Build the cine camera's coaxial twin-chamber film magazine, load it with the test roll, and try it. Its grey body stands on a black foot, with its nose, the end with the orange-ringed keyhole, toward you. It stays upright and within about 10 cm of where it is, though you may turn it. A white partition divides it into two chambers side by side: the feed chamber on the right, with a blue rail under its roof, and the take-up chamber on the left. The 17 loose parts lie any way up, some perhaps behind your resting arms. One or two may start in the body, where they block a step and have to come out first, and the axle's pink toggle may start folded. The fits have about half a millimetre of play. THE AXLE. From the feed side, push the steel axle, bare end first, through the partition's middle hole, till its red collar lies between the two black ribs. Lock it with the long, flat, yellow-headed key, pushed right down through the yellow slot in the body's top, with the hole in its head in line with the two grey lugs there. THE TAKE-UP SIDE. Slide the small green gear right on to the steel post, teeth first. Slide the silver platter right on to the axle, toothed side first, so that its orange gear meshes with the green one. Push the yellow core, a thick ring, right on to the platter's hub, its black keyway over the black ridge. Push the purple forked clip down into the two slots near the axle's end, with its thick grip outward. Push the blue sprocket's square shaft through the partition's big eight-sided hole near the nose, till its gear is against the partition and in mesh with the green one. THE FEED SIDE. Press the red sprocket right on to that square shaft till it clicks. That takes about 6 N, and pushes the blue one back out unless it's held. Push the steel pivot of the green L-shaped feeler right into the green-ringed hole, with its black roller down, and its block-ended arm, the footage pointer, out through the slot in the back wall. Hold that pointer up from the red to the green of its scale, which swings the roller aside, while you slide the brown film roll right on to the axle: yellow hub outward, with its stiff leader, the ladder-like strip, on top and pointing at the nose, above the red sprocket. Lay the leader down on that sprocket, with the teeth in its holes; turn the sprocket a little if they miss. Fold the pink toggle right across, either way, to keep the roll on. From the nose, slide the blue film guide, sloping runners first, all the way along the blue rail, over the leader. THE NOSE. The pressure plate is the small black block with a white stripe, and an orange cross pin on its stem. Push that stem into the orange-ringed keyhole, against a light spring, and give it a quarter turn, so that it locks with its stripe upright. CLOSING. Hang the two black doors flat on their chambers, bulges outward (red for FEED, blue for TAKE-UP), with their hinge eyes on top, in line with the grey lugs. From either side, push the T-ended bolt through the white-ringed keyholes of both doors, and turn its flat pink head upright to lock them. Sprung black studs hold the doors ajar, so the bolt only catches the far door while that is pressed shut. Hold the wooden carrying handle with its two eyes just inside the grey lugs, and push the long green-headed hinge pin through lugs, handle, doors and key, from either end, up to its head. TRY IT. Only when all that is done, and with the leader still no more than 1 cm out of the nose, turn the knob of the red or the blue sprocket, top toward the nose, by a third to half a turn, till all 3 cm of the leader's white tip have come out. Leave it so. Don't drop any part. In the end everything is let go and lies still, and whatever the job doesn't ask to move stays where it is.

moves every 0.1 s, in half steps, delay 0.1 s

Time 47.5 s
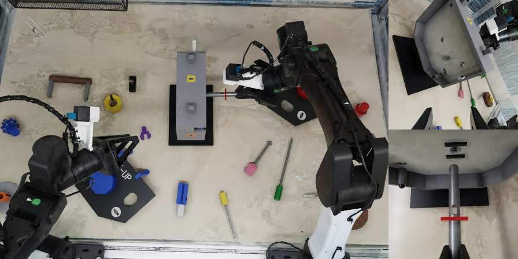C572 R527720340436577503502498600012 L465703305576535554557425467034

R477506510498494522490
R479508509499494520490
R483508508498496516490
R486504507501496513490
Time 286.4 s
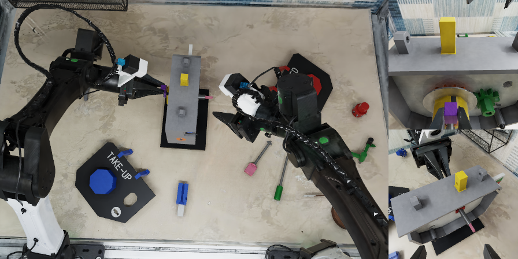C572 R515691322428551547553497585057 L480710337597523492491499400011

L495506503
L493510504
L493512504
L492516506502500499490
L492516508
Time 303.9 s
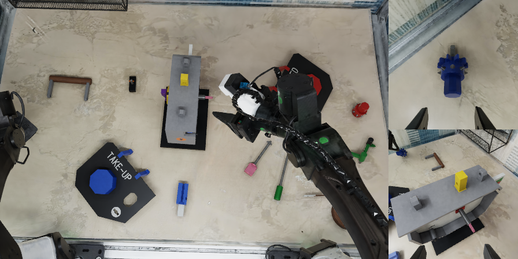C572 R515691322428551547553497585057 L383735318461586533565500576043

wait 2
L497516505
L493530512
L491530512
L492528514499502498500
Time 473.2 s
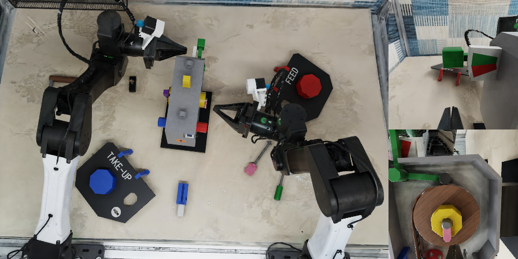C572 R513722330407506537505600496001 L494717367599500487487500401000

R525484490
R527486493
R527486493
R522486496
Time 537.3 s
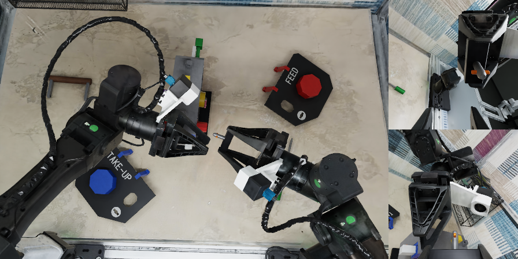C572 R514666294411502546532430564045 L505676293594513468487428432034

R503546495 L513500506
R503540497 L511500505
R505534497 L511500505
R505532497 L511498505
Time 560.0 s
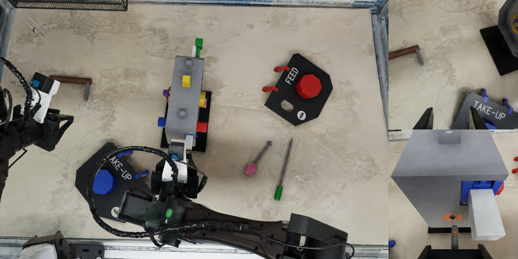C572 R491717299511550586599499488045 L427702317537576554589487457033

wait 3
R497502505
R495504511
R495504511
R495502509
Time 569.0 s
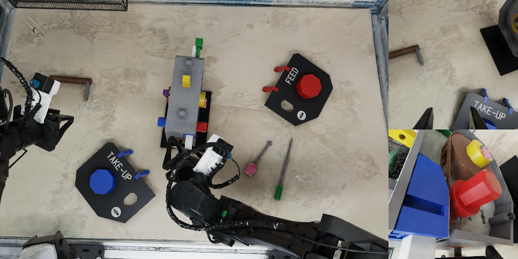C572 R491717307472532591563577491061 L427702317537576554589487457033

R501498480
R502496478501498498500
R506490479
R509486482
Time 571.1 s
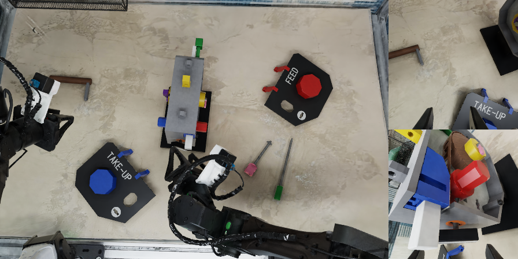C572 R492715299472533590564576492061 L427702317537576554589487457033

R473420437512508501500
R464416464526518503500
R468464502536530497500
R473504522539538492500
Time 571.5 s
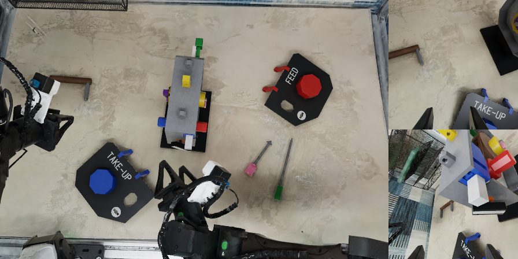C572 R486704290473524593562578498061 L427702317537576554589487457033

R489528534537544493500
R501524535535544501500
R507504529527536509500
R515502521520532511500
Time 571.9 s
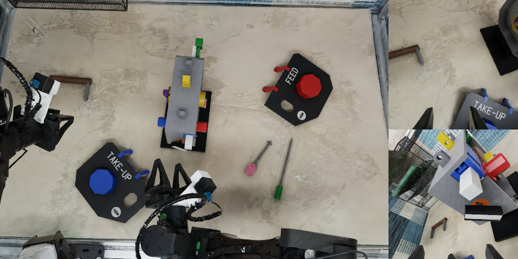C572 R484712293492509599568574499061 L427702317537576554589487457033

R519502513512526509500
R519512513509522506500
R517520513506518502500
R513524512504516499500
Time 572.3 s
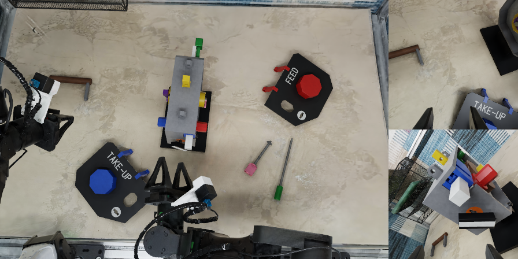C572 R487712294503503600563577496061 L427702317537576554589487457033

R513524512503514497500
R511524511501512496500
R511524511501510496500
R510524511501510496500
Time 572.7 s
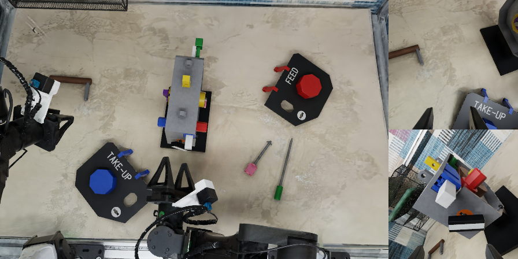C572 R489714295509502600562578493061 L427702317537576554589487457033

R506522510502506494500
R502518509500504494500
R499514510
R499512510
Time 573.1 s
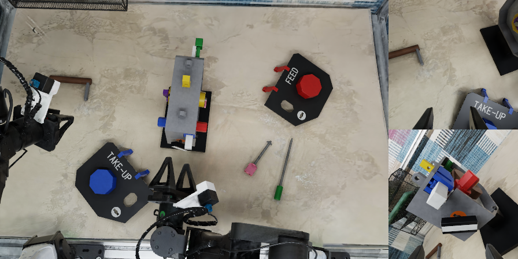C572 R490715295512501599562578492061 L427702317537576554589487457033

R497514510500500494500
R497514510500500494500
R495512509500500494500
R495508505
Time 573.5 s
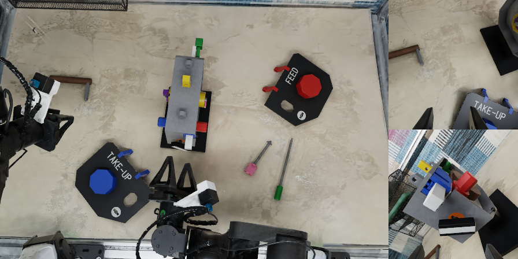C572 R490717295513501599563577491061 L427702317537576554589487457033

R493500502
R493496502
R494496500
R496498501
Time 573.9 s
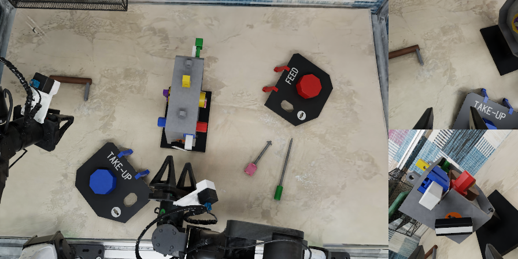C572 R490717296513501599564576491061 L427702317537576554589487457033

hold
hold
hold
R500502515501498498508
R499504527501496496508
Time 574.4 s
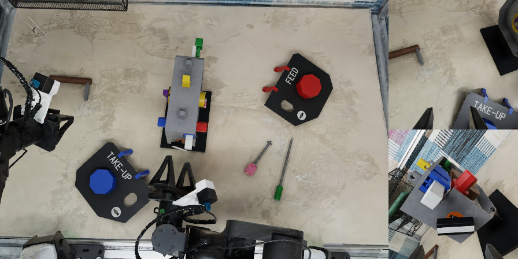C572 R490717296513501599564576491064 L427702317537576554589487457033

R499502527501496496505
R500502525503496497500
R497498520503496497500
R497498518
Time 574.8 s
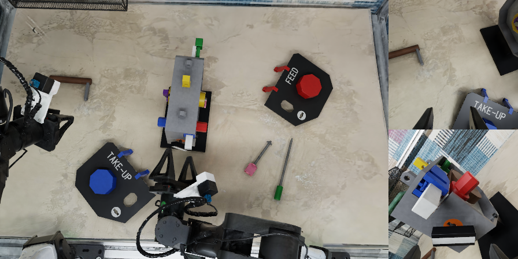C572 R490718301512500599566575492069 L427702317537576554589487457033

R499496518502496499500
R497494512
R497496512
R499498512
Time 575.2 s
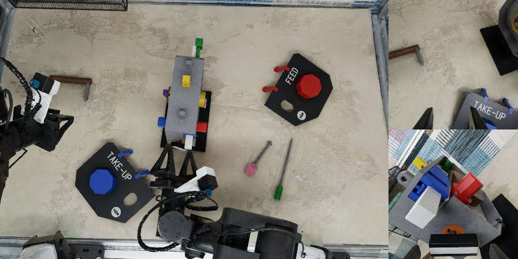C572 R490718303511499599567574493069 L427702317537576554589487457033

R500498516
R499500512
R497500505
R496500501
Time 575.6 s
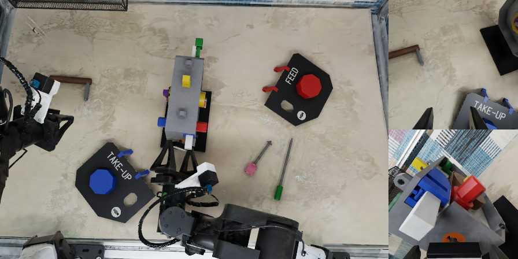C572 R491718305511499599567574493069 L427702317537576554589487457033

hold
hold
R498500499500500500460
R498500499500500500460
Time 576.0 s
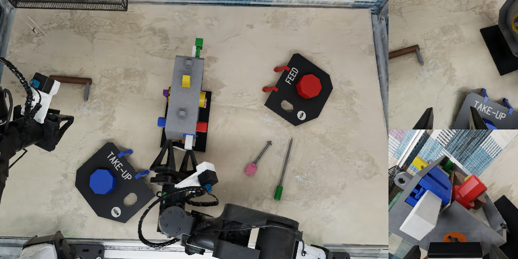C572 R490718305511499599567574494051 L427702317537576554589487457033

R498500499500500500460
R500500500500500500460
R500500500500500500460
R498500499500500500460
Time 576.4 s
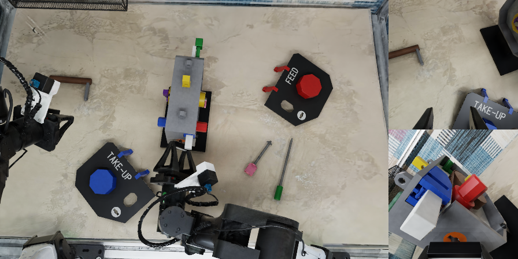C572 R490718305511499599567574494045 L427702317537576554589487457033

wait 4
R500500500501500511490
R501500502501502521490
R501500502500502529490
R501500504501502533490
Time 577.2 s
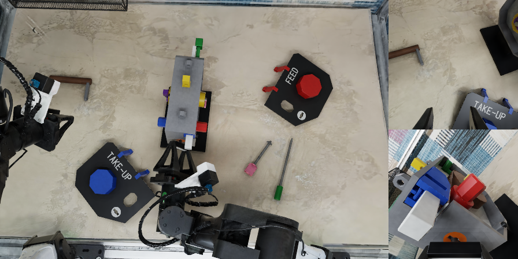C572 R490718305512499599561579493045 L427702317537576554589487457033

R501498502502500540490
R501498502503498542490
R501498502504498547490
R501498502505498549490
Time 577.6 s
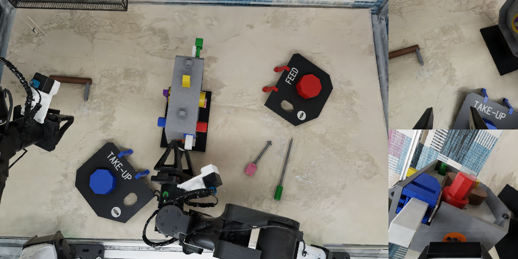C572 R490718306513500599541591495045 L427702317537576554589487457033

R501498502505498551490
R501498502504498553490
R501498502504498553490
R501498502504498553490
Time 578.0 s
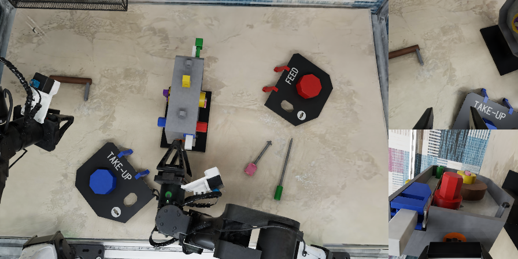C572 R490717306513500599515599498045 L427702317537576554589487457033

R501498502503498536490
R501500502501498519490
R501500502500498506490
hold
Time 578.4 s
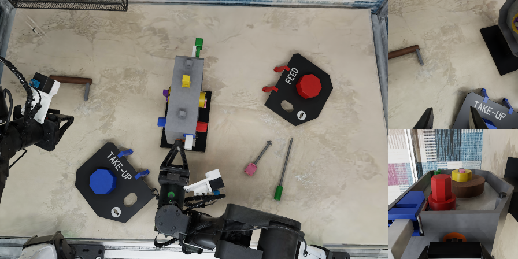C572 R490717306513500599499600500045 L427702317537576554589487457033

hold
hold
R501500502499498498514
R501500502499498496514
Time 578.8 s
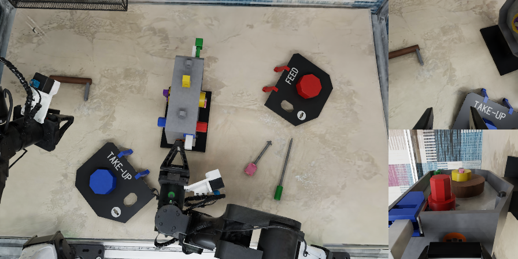C572 R490717306513500599498600500045 L427702317537576554589487457033

R501500502499498496513
R506496500
R507494496
R507492496
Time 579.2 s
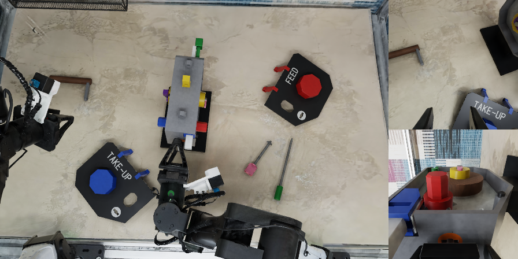C572 R489718306511501599502600499058 L427702317537576554589487457033

R505490495
R505490497
R504494499
R504496499
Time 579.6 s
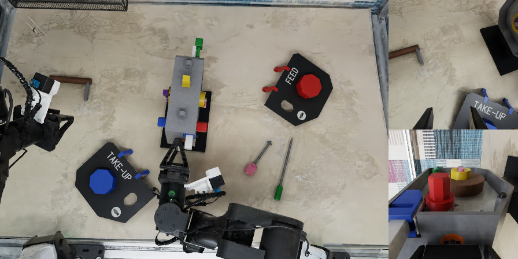C572 R490717306511501599501600499058 L427702317537576554589487457033

R500498485
R497500474
R496500476
R495502474
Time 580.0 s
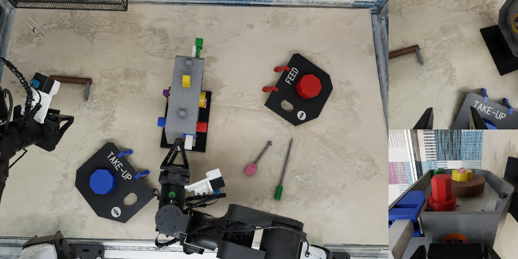C572 R489717304511500599500600500058 L427702317537576554589487457033

R496504476
R498504475
R497504474
R496506476
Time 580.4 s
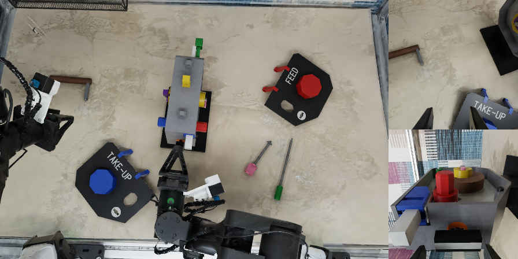C572 R489716301512500599499600500058 L427702317537576554589487457033

R496506478
R497508479
R496510484
R497512489
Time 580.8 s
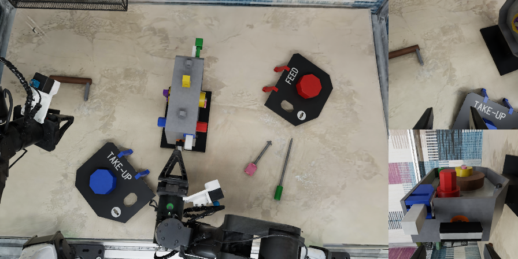C572 R489715299512500599498600500058 L427702317537576554589487457033

R498514493
R497516495
R495516495500496494500
R495516495498496493500
